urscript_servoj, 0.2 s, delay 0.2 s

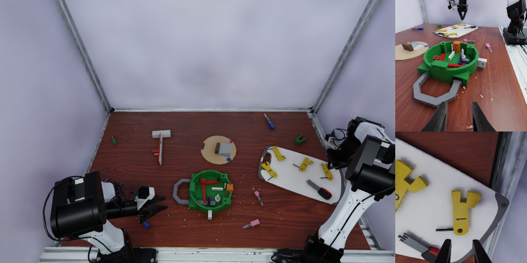R joints -31 118 92 -63 0 -32, 344 -499 61, 0 0 -100, 4 -100 0, 23. L joints 20 88 21 -41 76 108, 174 193 81, 25 -94 -24, -97 -26 1, 32. Camera -155 47 862, 66 2 -75, 1 -100 -2
servoj([-0.5338, 2.0658, 1.6012, -1.1042, 0.0016, -0.5622]) # right
rq_move(193) # right
servoj([0.3417, 1.5356, 0.3702, -0.7100, 1.3300, 1.8773]) # left
rq_move(170) # left

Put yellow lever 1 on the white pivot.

servoj([-0.5375, 2.0658, 1.5969, -1.1043, 0.0053, -0.5527]) # right
rq_move(171) # left
